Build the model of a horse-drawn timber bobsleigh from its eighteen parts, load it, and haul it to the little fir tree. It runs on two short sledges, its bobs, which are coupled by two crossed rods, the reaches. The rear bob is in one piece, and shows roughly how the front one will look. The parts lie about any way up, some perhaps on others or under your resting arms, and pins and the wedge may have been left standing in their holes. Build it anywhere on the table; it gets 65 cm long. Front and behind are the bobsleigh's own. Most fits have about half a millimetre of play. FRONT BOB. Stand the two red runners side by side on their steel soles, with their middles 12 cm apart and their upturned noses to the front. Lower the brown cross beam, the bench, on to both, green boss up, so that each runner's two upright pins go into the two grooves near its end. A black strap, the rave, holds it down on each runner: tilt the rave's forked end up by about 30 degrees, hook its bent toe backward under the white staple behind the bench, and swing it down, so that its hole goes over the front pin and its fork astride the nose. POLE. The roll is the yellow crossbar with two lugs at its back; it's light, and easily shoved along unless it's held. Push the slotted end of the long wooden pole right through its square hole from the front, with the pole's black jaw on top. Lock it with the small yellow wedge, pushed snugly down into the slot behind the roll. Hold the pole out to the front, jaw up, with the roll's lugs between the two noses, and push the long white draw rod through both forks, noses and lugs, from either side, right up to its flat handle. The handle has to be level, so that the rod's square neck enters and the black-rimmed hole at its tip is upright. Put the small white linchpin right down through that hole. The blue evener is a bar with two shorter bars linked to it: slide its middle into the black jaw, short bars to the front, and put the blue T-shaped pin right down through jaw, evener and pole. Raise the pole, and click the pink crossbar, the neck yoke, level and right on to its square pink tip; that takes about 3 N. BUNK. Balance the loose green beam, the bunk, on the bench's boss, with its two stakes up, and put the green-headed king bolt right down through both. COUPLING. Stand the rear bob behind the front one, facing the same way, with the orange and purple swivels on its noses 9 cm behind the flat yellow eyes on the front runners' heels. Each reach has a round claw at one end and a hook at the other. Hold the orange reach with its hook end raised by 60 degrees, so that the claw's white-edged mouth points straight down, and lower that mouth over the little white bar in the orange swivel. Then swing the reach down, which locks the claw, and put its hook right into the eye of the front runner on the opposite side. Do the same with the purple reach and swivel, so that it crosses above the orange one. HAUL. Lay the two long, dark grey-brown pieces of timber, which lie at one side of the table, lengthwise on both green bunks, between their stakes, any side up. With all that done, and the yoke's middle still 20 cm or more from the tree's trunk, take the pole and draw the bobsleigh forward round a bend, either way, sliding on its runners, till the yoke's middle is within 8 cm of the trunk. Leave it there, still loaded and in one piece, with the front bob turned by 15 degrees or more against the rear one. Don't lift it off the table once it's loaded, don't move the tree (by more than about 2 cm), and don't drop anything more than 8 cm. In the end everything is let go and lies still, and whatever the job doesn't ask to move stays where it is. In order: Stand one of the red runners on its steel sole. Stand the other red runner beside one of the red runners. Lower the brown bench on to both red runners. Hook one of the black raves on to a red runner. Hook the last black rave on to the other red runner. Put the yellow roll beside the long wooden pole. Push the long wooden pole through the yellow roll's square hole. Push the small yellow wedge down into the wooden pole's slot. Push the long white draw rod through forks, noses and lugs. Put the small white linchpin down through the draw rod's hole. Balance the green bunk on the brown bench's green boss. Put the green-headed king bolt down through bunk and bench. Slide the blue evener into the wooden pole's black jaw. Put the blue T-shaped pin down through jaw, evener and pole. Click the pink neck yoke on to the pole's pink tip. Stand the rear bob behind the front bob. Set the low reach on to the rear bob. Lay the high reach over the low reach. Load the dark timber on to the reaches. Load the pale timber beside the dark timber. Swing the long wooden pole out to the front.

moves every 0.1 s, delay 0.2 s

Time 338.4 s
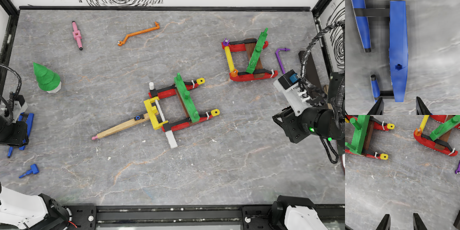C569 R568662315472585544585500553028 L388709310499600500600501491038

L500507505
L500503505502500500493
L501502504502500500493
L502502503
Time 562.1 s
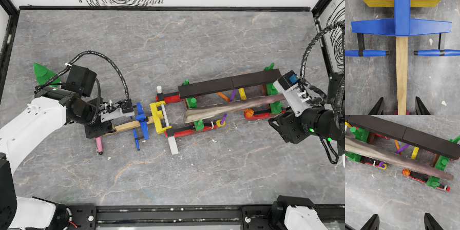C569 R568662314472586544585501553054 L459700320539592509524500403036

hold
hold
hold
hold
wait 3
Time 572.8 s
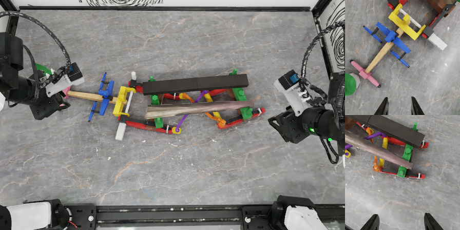C569 R568662314472585544585501553054 L433668324533591526554505416027

L496487485506471491500
L496491492505477493500
L495493501505485496500
L495494506505491499500
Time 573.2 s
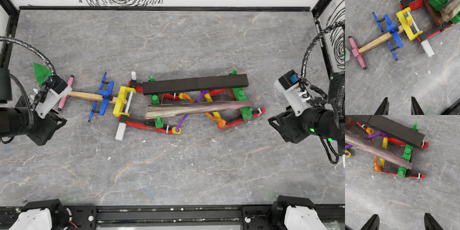C569 R568662314472585544585501553054 L433664312530586540579500439027

L495494509505495500500
L495494510505497501500
L495494510505497502500
L495494510506498502500
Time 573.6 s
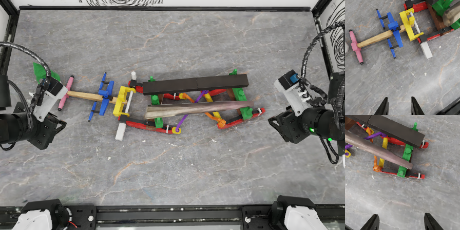C569 R568662314472585544585501553054 L433664310530586542584497446027

L496494509505498502500
L497495506504499501500
L498497503
L499497501
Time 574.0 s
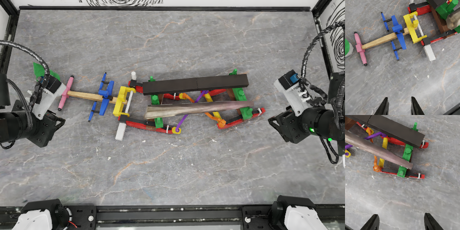C569 R568662314472585544585501553054 L432663312528585545585500447027

hold
hold
hold
hold
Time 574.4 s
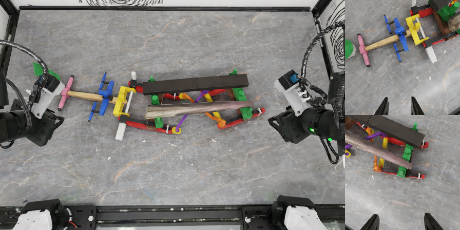C569 R568662314472585544585501553054 L432662313528584547585501448027

hold
hold
hold
hold
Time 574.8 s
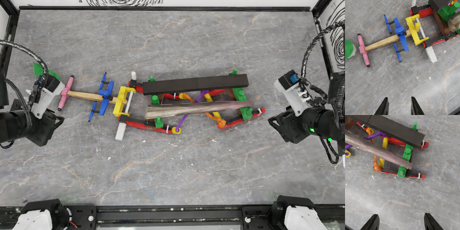C569 R568662314472585544585501553054 L432662313528584547585501448027

hold
hold
hold
hold
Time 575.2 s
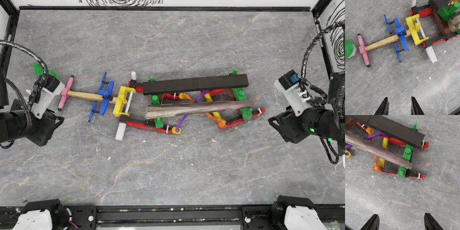C569 R568662314472585544585501553054 L432662313528584547585501448027

hold
hold
hold
hold
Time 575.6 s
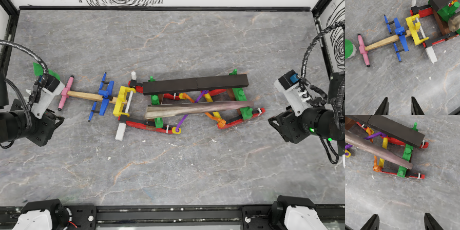C569 R568662314472585544585501553054 L432662313528584547585501448027

done
